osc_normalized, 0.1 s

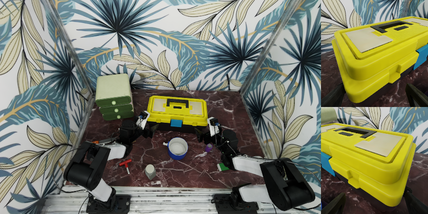R 352 -186 135, 86 42 -27, 44 -90 -1, 89. L 386 112 141, 74 -62 -26, -64 -77 0, 89. Camera -102 68 904, 61 -2 -79, -1 -100 1

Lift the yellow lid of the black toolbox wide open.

[-0.014, 0.030, 0.006, 0.007, -0.002, 0.023, -1.00, -0.025, -0.031, 0.005, -0.006, -0.001, -0.028, -1.00]
